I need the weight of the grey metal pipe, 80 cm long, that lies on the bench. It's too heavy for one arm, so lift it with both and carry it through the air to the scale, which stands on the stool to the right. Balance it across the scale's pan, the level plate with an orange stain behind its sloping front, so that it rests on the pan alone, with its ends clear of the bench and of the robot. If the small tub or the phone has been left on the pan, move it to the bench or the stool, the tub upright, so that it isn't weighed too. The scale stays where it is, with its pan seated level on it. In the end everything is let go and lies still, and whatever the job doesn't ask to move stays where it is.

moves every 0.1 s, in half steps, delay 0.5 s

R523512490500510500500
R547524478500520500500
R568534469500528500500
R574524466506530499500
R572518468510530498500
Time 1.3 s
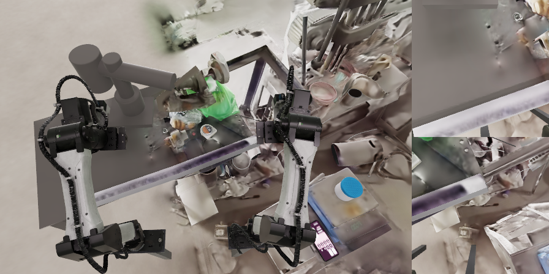C559 R556669357501588547600497503094 L423667352500587549600499502094

R550506482512518496500
R548510484512518496500
R554514483510520496500
R569520473510526498500
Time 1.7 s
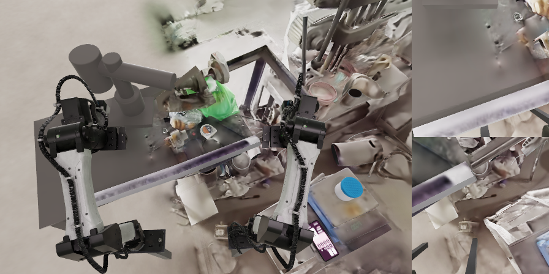C559 R565677353506591542599499488094 L423667352500587549600499502094

R550510482510518498500
R548510484510516496500
R550512484512518496500
R565520476510524496500
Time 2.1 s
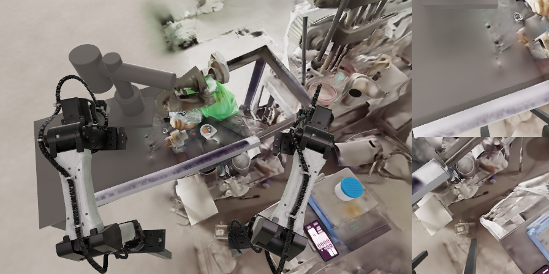C559 R575681348513590541597498474094 L423667352500587549600499502094

R550510484510518496500
R549508488512516496500
R557514487510518496500
R569526477508526497500
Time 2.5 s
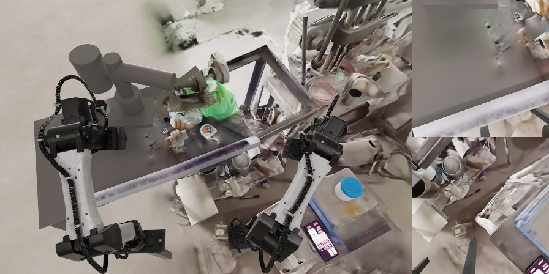C559 R585686344518591538592498460094 L423667352500587549600499502094

R552518486506518497500
R555522489506518499500
R565526486506522499500
R577534478506528499500
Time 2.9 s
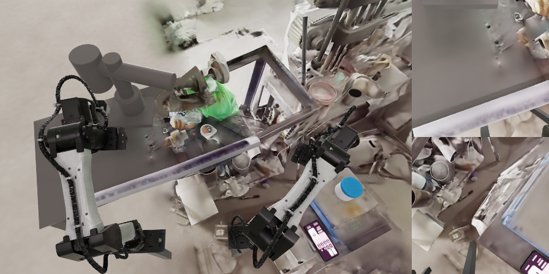C559 R594690339524590536585498448094 L423667352500587549600499502094

R558526485506522499500
R559524487506522497500
R566524484506526497500
R575530476504530497500
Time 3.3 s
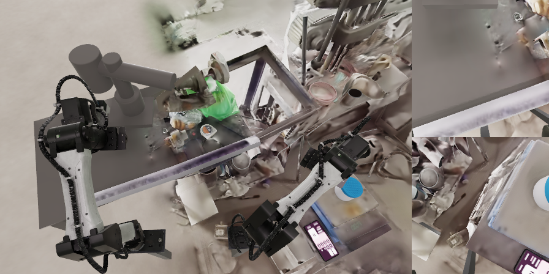C559 R604694335529590533578498438094 L423667352500587549600499502094

R562528480504526497500
R554522481504524497500
R550516484503522495500
R550516482501522496500
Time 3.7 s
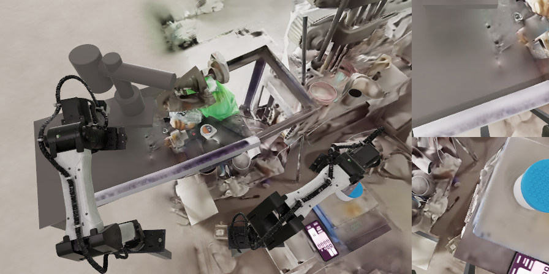C559 R613699331532590530570499429094 L423667352500587549600499502094

R544514483501520496500
R538512484499518496500
R532508485500516498500
R530508485500514498500
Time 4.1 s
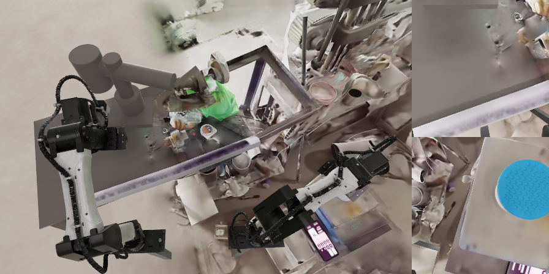C559 R621704329534590528562500422094 L423667352500587549600499502094

R528506485500514498500
R528504487501512496500
R529502489501512496500
R525500490499510496500
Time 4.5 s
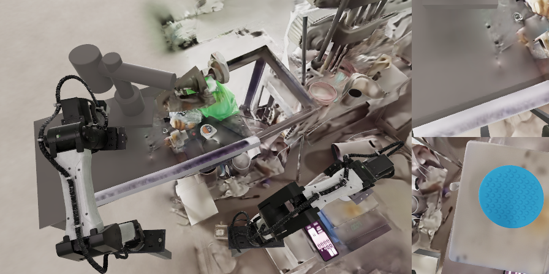C559 R625706327536590525557500418094 L423667352500587549600499502094

R521500493499510496500
R517496493499508496500
R515494494499508496500
R515494494499506496500
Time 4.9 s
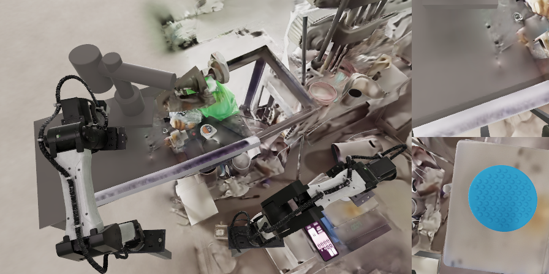C559 R628708326537590524554501416094 L423667352500587549600499502094

R515494494499506496500
R514494496501504496500
R510492498
R508492501
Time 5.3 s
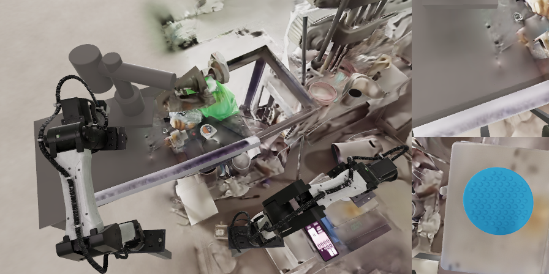C559 R628709326537590523552501415094 L423667352500587549600499502094

R504494501
R504494501
R502494500
R502496500
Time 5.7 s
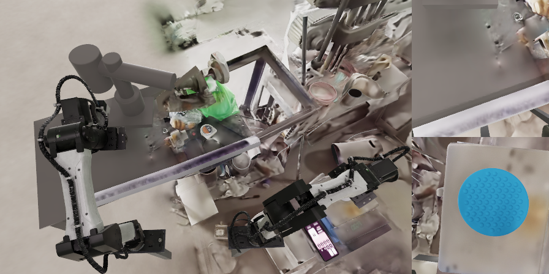C559 R630709325538590522550500414094 L423667352500587549600499502094

R502496502
R500496502
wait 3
R517512507
R538526512
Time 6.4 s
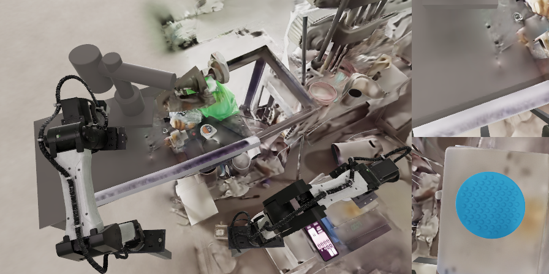C559 R630708325539589522550500413094 L423667352500587549600499502094

R549542519
R551554518
R544558519
R537554518
R524540512
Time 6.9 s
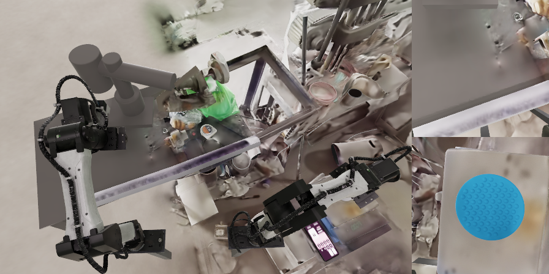C559 R632709325539589522550500413094 L423667352500587549600499502094

R513542508
R505548505
R496558503
R490562502497500507500
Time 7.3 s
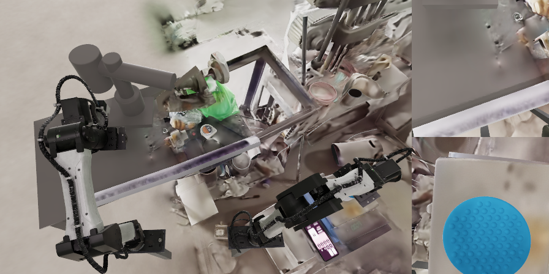C559 R640718328538590522550500413094 L423667352500587549600499502094

R488552500497500507500
R488544500497500507500
R488544498497500507500
R486548498497500507500
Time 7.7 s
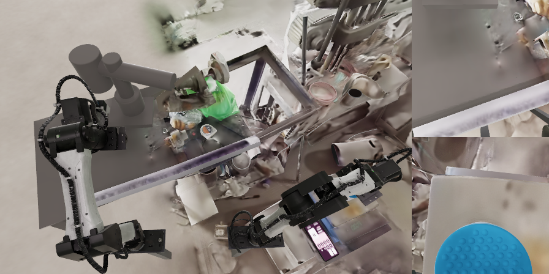C559 R644721330542588523550499413094 L423667352500587549600499502094

R483552497497500509500
R481550497497500509500
R482542499497500507500
R481536497497500507500
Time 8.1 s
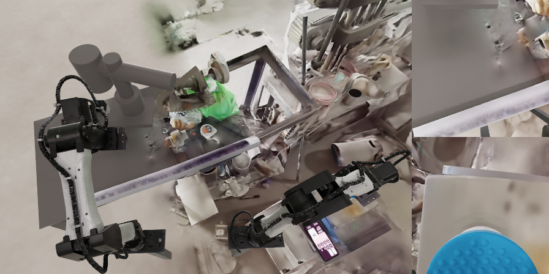C559 R645724330542588524550499413094 L423667352500587549600499502094

R481532497497500507500
R481532495495500509500
R479534495495500509500
R479534495495500509500
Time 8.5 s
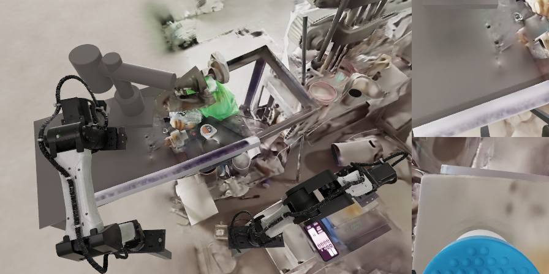C559 R645727330542588524550499413094 L423667352500587549600499502094

R481528495497500509500
R487516496
R494506499
R496502501
